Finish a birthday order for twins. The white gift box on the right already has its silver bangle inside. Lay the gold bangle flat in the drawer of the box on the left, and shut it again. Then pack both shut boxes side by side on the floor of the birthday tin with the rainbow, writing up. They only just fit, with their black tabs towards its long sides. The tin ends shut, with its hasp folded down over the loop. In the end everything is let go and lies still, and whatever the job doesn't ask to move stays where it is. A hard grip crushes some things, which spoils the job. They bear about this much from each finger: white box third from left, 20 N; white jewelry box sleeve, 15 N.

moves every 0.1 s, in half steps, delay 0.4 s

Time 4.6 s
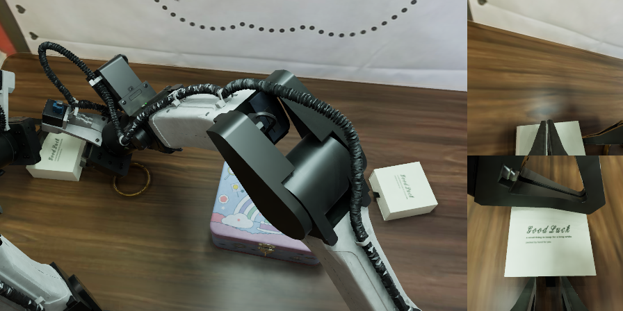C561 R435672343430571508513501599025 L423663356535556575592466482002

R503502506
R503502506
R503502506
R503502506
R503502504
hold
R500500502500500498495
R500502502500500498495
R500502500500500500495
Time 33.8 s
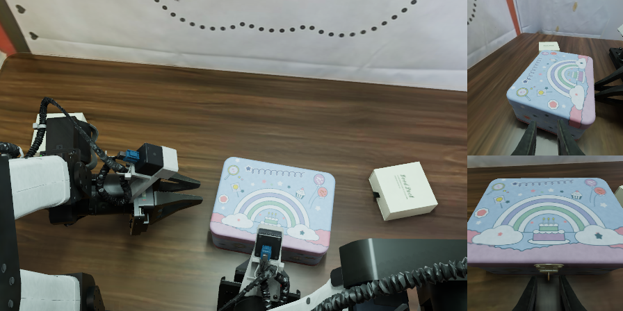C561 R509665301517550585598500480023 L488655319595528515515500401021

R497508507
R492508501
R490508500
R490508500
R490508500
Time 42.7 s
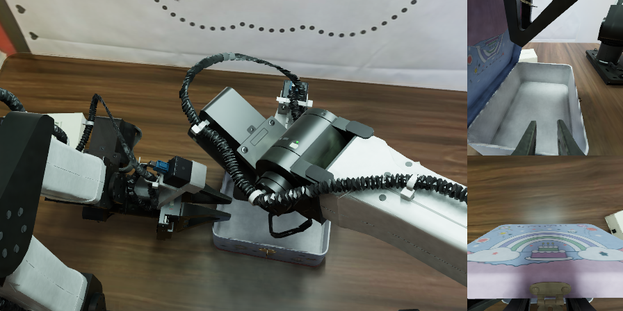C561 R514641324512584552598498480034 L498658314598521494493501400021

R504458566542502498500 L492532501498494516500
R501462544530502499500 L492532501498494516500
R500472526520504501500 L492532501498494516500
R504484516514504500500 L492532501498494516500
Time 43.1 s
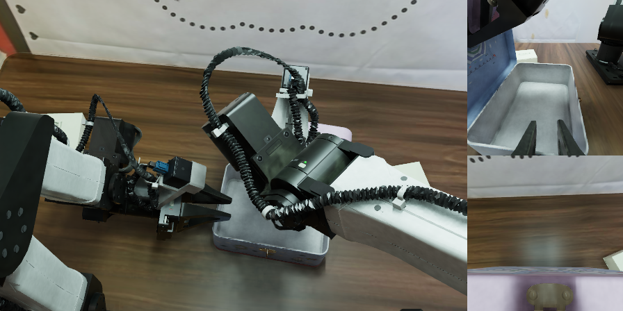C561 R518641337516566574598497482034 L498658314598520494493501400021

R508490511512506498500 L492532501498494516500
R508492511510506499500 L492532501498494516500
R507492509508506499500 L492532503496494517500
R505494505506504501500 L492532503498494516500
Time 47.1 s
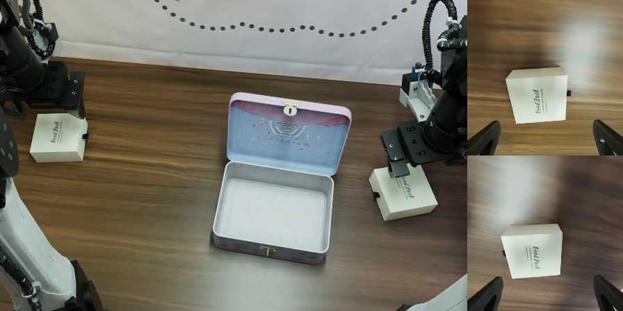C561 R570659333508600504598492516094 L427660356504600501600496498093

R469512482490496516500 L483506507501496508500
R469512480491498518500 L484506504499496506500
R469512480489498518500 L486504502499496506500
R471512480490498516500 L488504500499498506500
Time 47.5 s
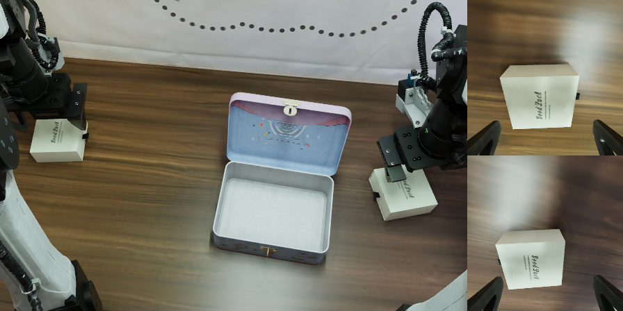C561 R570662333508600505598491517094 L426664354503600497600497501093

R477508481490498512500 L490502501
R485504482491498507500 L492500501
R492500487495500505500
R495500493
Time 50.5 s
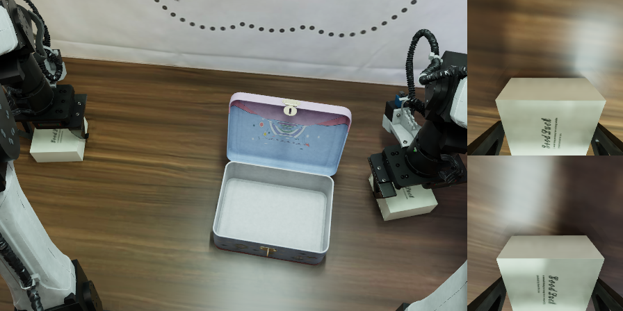C561 R566672330500600501598500518084 L425672355499600497600501502083

hold
hold
hold
hold
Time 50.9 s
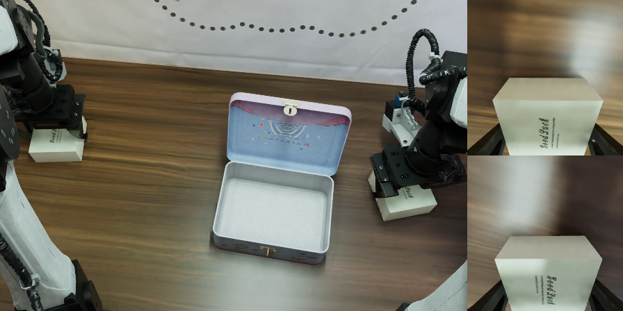C561 R566672330500600501598500518078 L425672355499600497600501502078

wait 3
R500494500 L500482500
R500490500 L500466500
R500476500 L522440487500518500500
R500464500 L543414475500536500500
R505452495500494500500 L578386456500564500500
R511440492502490500500 L600370440502586500500
R520438487504484499500 L612382424500598500500
R528436482504480499500 L612402412494602501500
R533438477504478499500 L605438407490604501500
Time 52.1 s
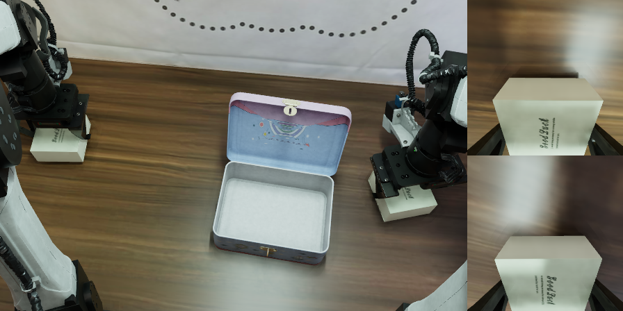C561 R566671329500600500598500518078 L428668353499600497600501494078

R533440475504474499500 L599462404488604502500
R531442475504472499500 L593476407488604504500
R531442475504472499500 L590476414492604503500
R531442475504472499500 L592476423494604503500
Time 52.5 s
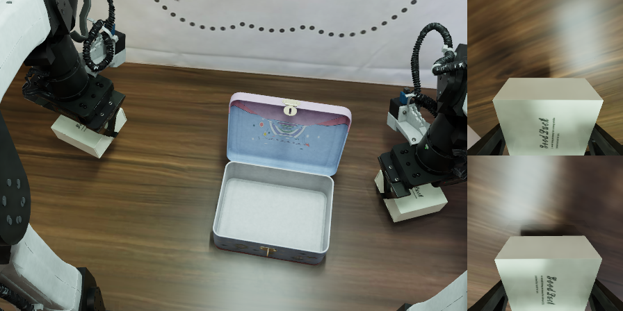C561 R568666327500600499597501525078 L447650346498600503585503448078

R530440473504472499500 L590478430496604503500
R528440473504472497500 L606480435496584503500
R528440473504470497500 L620482437496566503500
R526442474504472497500 L634482447496548503500
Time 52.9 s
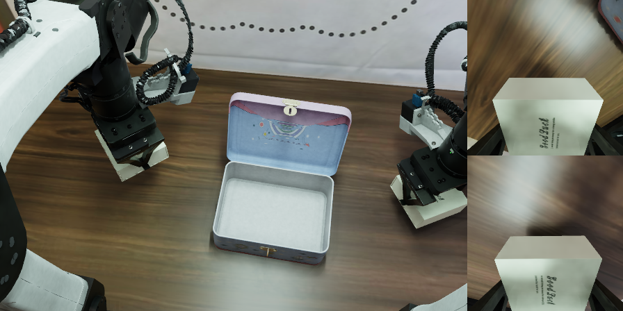C561 R572661323499600499593501536078 L464648335498600501546502411078

R528444471502472500500 L644482462496536503500
R521452477502478500500 L636488473498524502500
R515458481504482497500 L624492475498518502500
R506464487504488497500 L598502479498506500500
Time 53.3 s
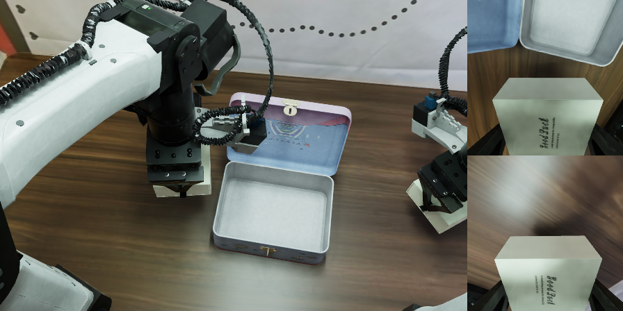C561 R577656320499600500588501547078 L484647325498600502500502400078

R504468489504492497500 L583508485
R505470493 L563510488500494500500
R505470493 L558508493502492498500
R505470495 L542498500503494495500
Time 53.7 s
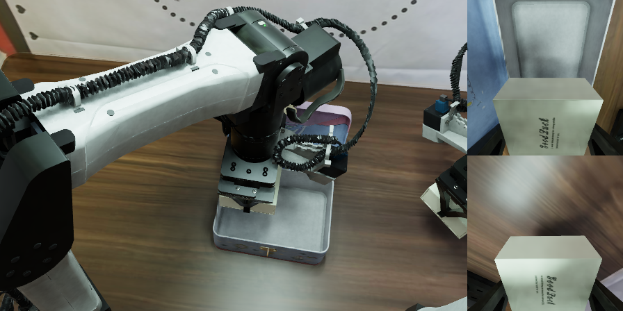C561 R580653317499600500583501556078 L509648319498600501479501402078

R505470495 L529492506503494493500
R506476497 L518486509503494493500
R501486496 L516486510503496493500
R499496496 L516486510503496495500
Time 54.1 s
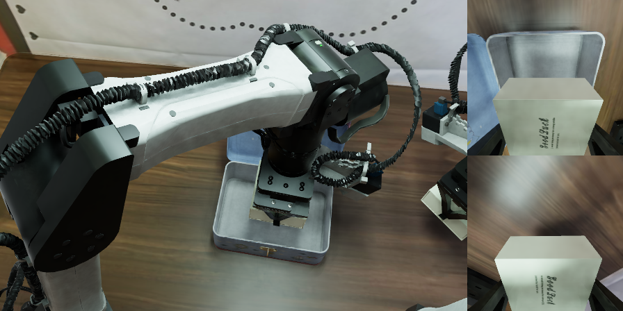C561 R580653316499600499582502557078 L516651317495600499480498402078

L516486510503496495500
L511490506
L502496502
hold
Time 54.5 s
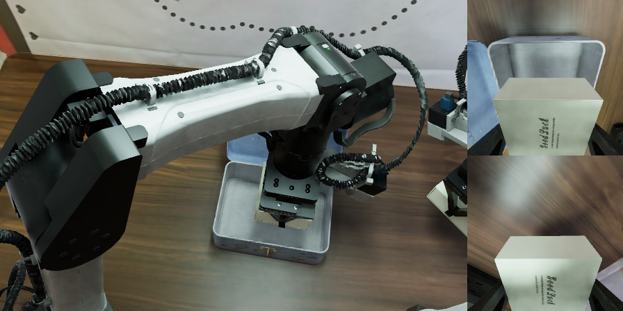C561 R580649316500600501582500557078 L518651317495600500481499402078

hold
L508508499
L514518498
L523528494
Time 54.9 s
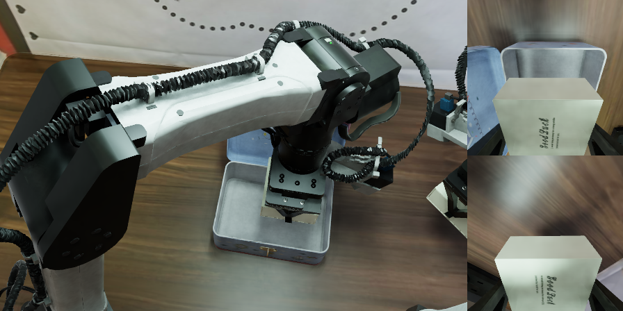C561 R580649316500600501582500557078 L519650318497600501482501402078

L530534496
L528538496
L524540498
L518542497
L511548494
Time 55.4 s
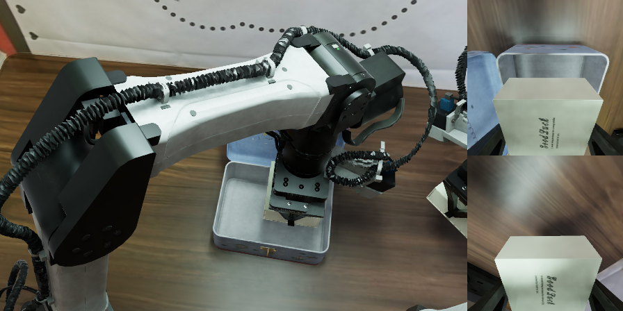C561 R580649316500600501582500557078 L521653317496600500483499402078

L503556491
L501560492
L499558492
L499556492
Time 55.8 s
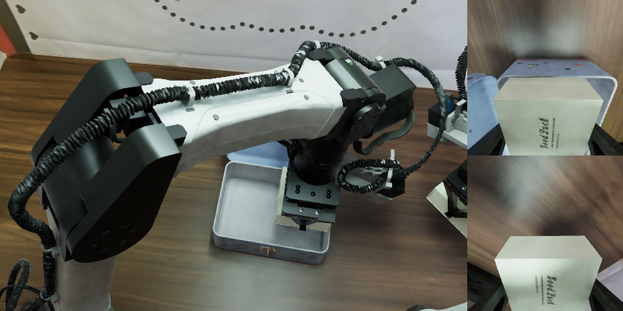C561 R580649316500600501582500557078 L525657317498600501483501402078

L499548490
L498542488
L497530490
L497520492
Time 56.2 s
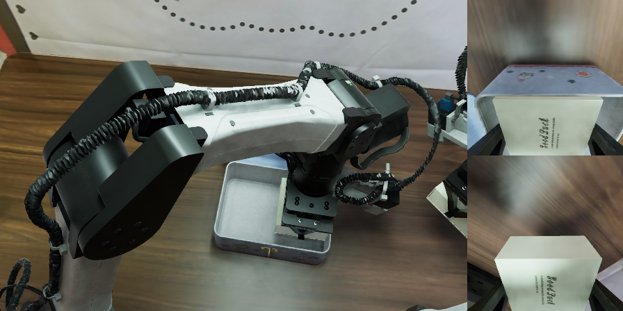C561 R580649316500600501582500557078 L525665316497600501483500401078

L495516495
L495514493
L493514493
L493514493
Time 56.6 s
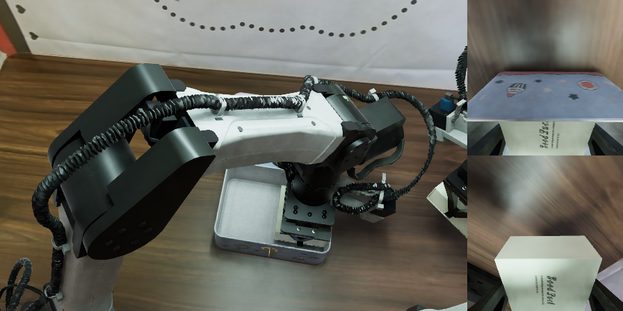C561 R580649316500600501582500557078 L525669316497600501483501401078

L493512493
L495508495
L498504498
hold
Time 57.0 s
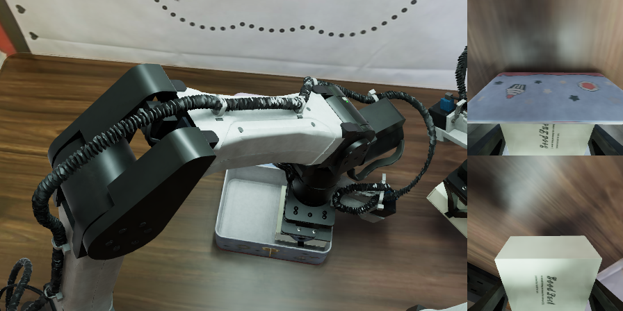C561 R580649316500600501582500557078 L525670316498600502483501401078

hold
hold
L498500498500502500504
hold
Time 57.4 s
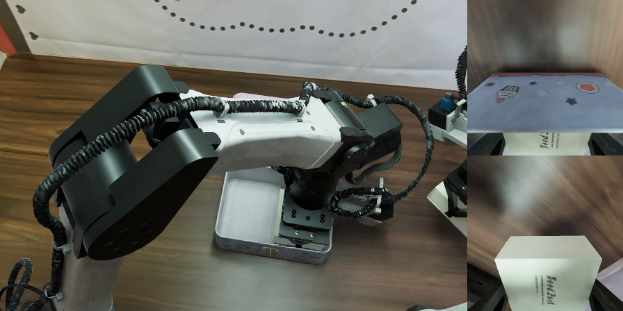C561 R580649316500600501582499557078 L525671315497600501483501402078

hold
hold
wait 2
L500482500
L500468500
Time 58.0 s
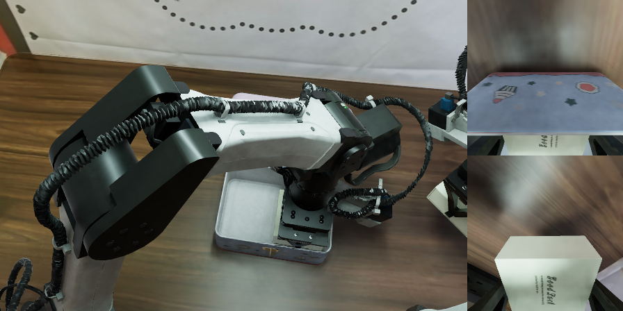C561 R580649316500600501582499557078 L525671315497600501483500402081

L500438500
L500408500
L496378501
L486362498
L447378498498490488495
L413402499498480476495
R484498500500492500500 L367436502496466460495
R469496499500484500500 L348458509496456448495
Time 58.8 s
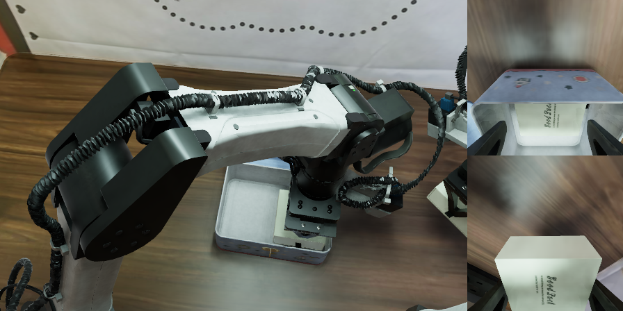C561 R580649316500600501582499557078 L527660316499600502483502402081

R426490495500464500500 L359470517500454433495
R385484491498444500500 L378470525507456424495
R352480482496426501500 L390470535517460423495
R340482472492422501500 L393470541523462426495
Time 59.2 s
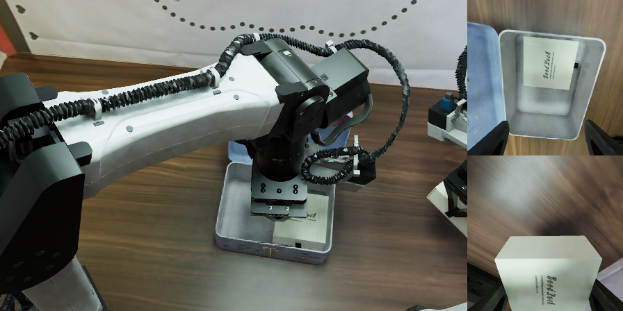C561 R580649316500600501582499557078 L511650316508600502496503400075

R339488468488426502500 L394468546532466428495
R344492469486432500500 L392468549538468432495
R349496480486452500500 L400466550543474439495
R352496498490472498500 L410464548548478444495
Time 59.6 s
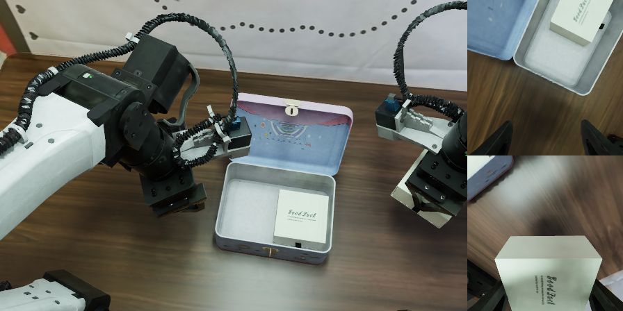C561 R563646318501600506561494579078 L483649320535593512532500405068

R366500512491488497500 L441464539544490455495
R379508514493496497500 L466466531539496466495
R403518513496504499500 L493466521533504479495
R413524513498506498500 L506468515526506486495
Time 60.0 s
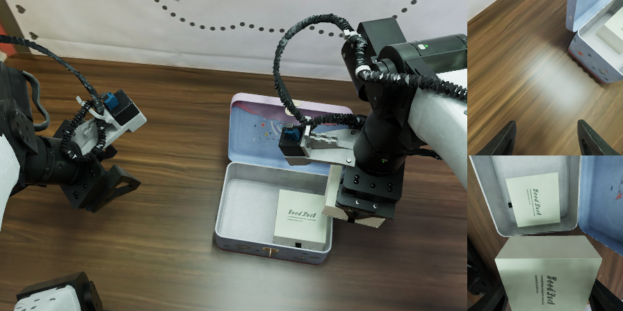C561 R536644315499600504524497597078 L459649327551578536561496421061

R429526513498508500500 L508472511519504489495
R437522514500506500500 L507478509515502492495
R459514510500506502500 L505480507513502492495
R473506506 L505480507511502492495
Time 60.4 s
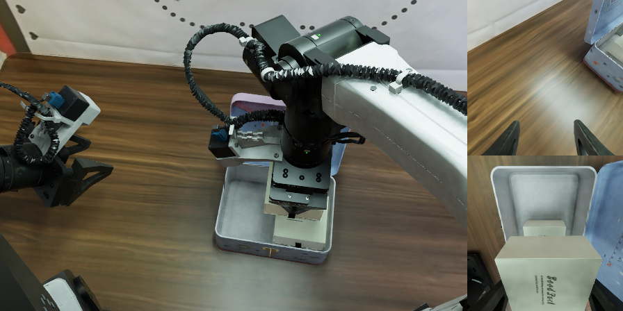C561 R517645317500600500517500599078 L452648331558566548565497424054

R484502502 L505484505509500493495
R486502500 L503488504505500495495
R486502500 L500492502504500497495
R486502500 L500496500502500500495
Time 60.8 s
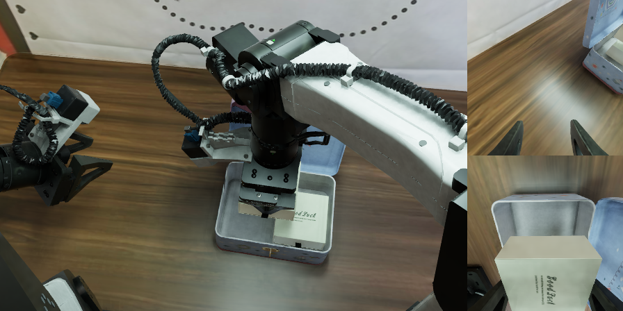C561 R510649319501600500519500598078 L452647331560563549564500423047

R488502500 L500498500500500500495
R492504499 L500498500500500500495
R496502499 L500498500498500500495
L500500500498500500495
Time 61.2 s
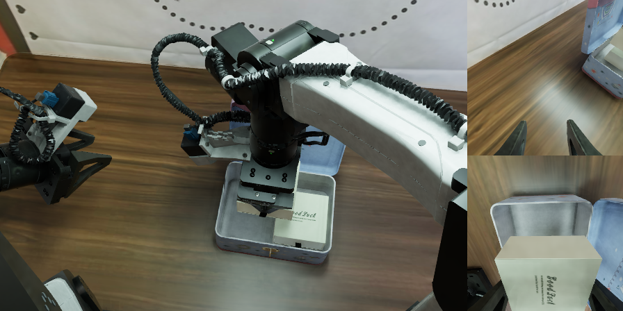C561 R509649319501600500520500598078 L453645332562559551564500423040

hold
hold
hold
hold
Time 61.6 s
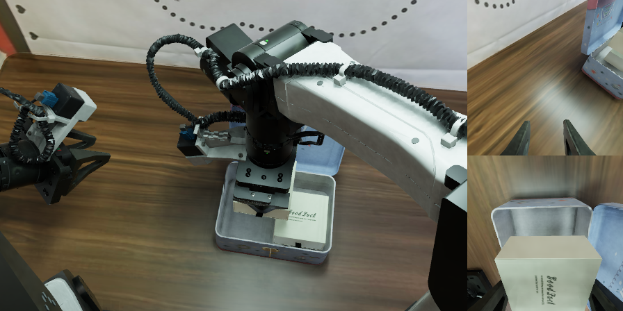C561 R508649319501600500520500598078 L453645332562559551563500423033

R494512501
R486522502
R478534503500498502500
R476542504
R482548501
R487556496
R493556491
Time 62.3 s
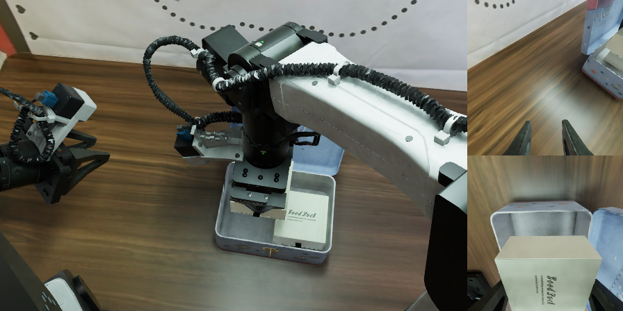C561 R506651320501600500519500598078 L453645332562559551563500423031

R493552491
R497538492
R499526492
R503516491
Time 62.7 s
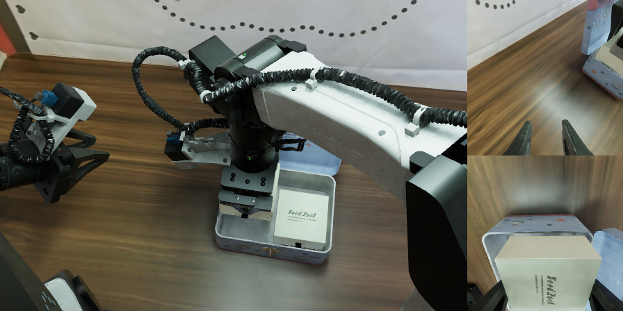C561 R503656321500600501518499598078 L453645332562559551563501423031

R505514491
R504514489
R506514489
R506512489
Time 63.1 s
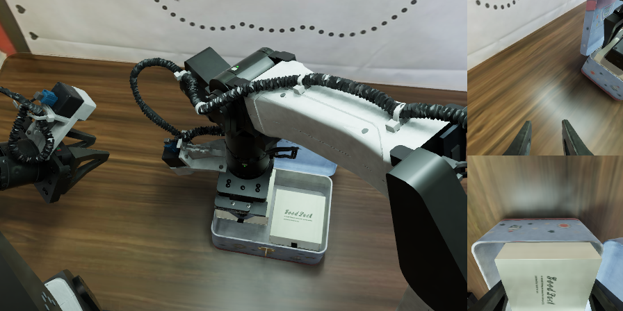C561 R502659321500600501519499598078 L453645332562559552563501423031

R505508491
R501502494
hold
R499514496
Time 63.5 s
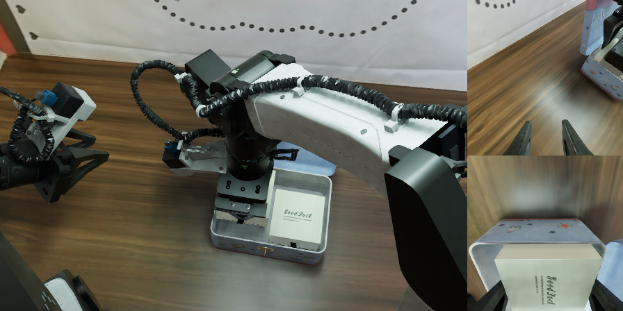C561 R502660321500600501519499598078 L453645332562559551564501423031

R499526496
R499540496
R498546498
R498542498
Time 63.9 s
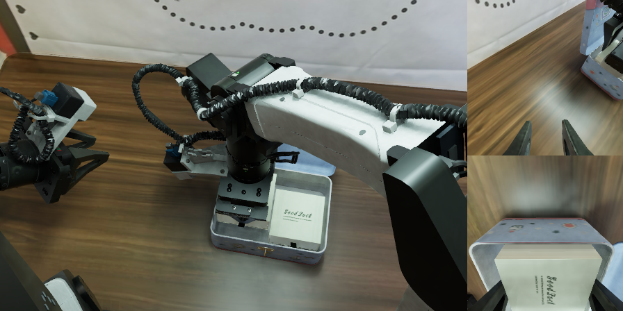C561 R502661320500600500519500598078 L453645332562560551564500423031

R495534497
R496518501
R496510503
R497504505
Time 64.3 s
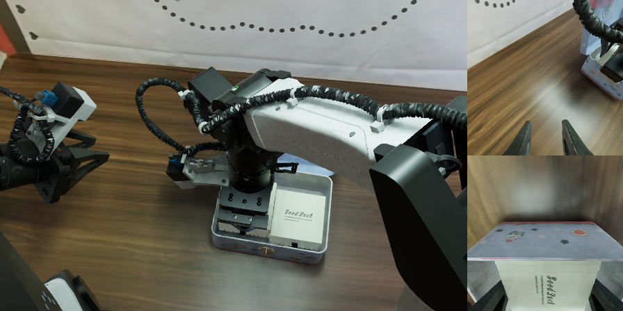C561 R503667319500600499519501598078 L453645332562560551564500423031

R498504502
hold
hold
hold
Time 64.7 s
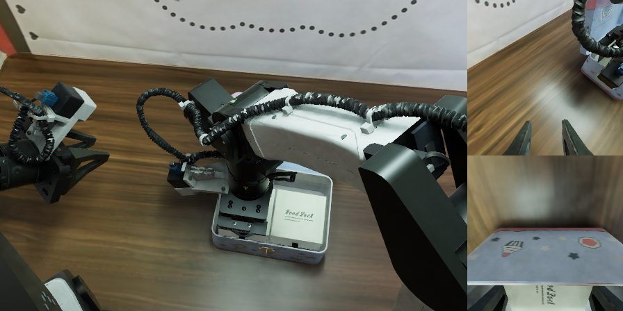C561 R502670318500600500519500598078 L453645332562560551564500423031

hold
hold
hold
hold
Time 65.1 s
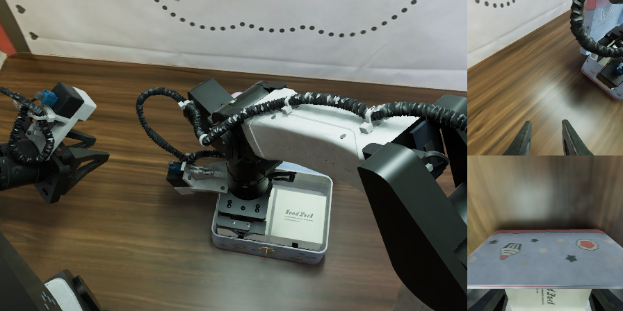C561 R502670318500600500519500598078 L453645332562560551564500423031

R502500500500498500505
R502500500500498500505
hold
hold
hold
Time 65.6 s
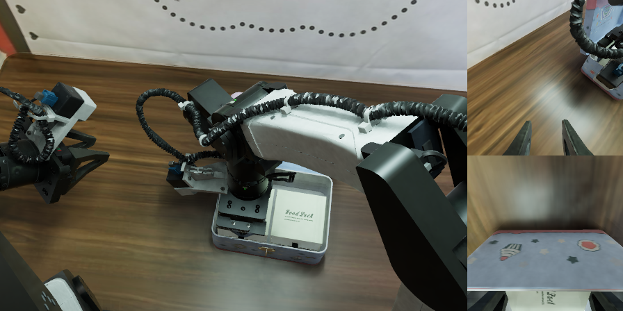C561 R502670318500600500519500598079 L453645332562560551564500423031

hold
R500482502
R500468502
R500436502
R498404502
R501370506
R507352503
R517370495511522508495
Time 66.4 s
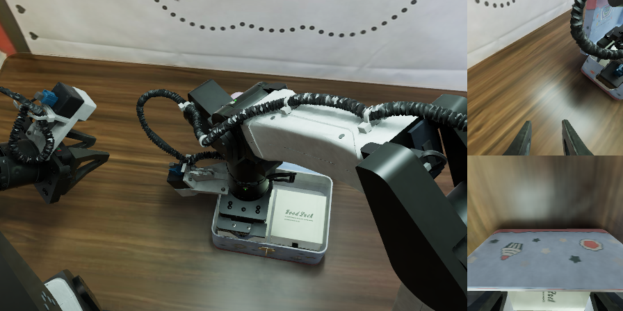C561 R502670318500600499519501598082 L453645332562560551564500423031

R527396492520542513495
R535420491530566522495 L509500493504504497495
R536434501536580527495 L518502487505508493495
R533440515545590530495 L548504470510520484495
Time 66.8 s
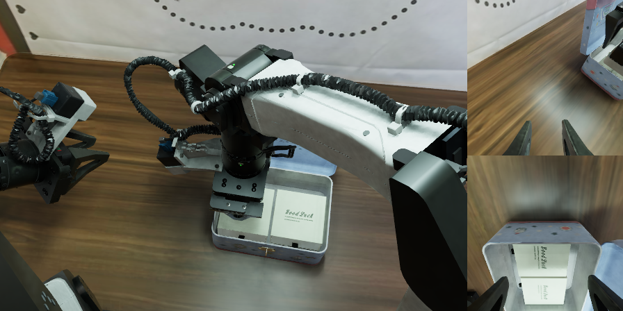C561 R500655321498600502519498598082 L453645332562560551564500423031

R525440533551594533495 L576508454514532476495
R520436541556596536495 L605512433519544465500
R518432542558596538495 L624510425522552458500
R521428543561598539495 L619508431522550458500
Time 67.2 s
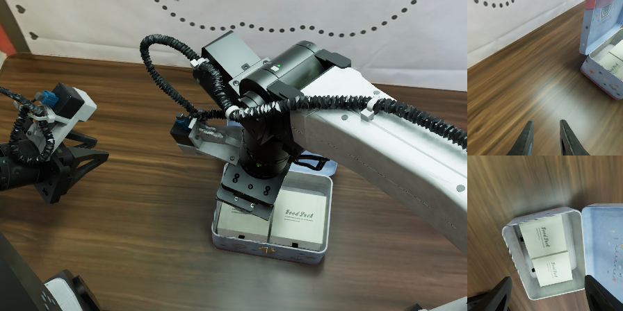C561 R504644318491598515544491590074 L453645332563559551563500422026

R523424545563600541495 L608506441523546462500
R527424546565602541495 L591506458520538471500
R531422546565604543495 L579510474519534479500
R534430548565598541495 L573514489516532485500
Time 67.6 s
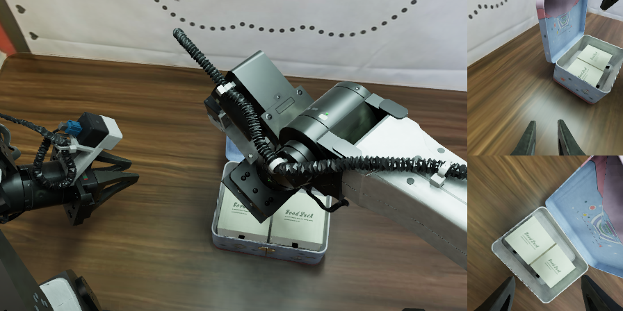C561 R508638319489591539577483561068 L467648323580547538545497411022

R535436547563594539495 L570518495512530486500
R535452557549570531495 L569522500510528486500
R533466570538546523495 L567524500508526487500
R527484573526528514495 L557518503508522489500
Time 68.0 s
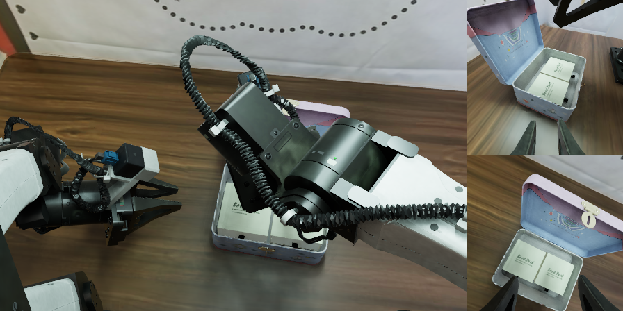C561 R510632323499578562597485520061 L482650314592536518521496402022

R525494571522520509495 L547510505510518488500
R510488553517510506495 L528500508510510488500
R503482536515506504495 L515496504509504491500
R500476524515504504495 L508494499507502491500
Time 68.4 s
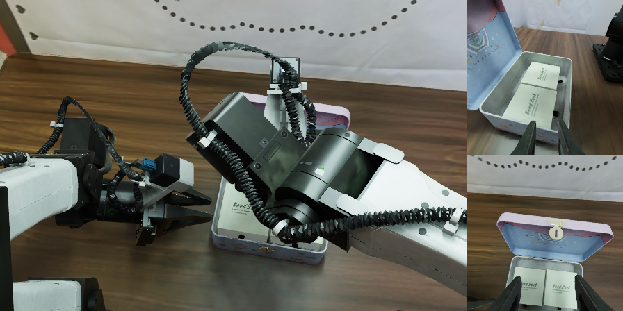C561 R514629329510568573599496490054 L493655312594533502503496400022

R501478520513504504495 L505494493505502491500
R505478517510504502495 L505496491505504493500
R506480515510504502495 L504496489505504493500
R506482513509506503495 L505496491505504493500
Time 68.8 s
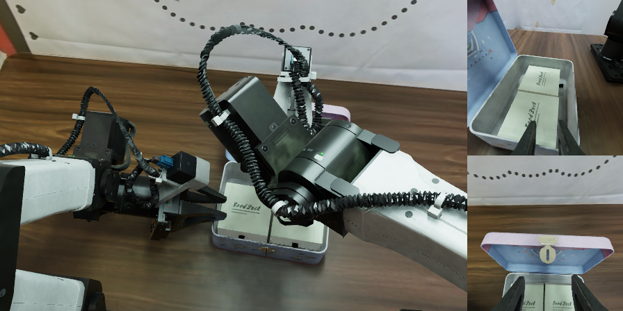C561 R516630334513566574599497485048 L497656314595532498499497400022

R505484509508504501495 L503498493505502495500
R505486505506504501495 L502496498
R505490505
R505492503
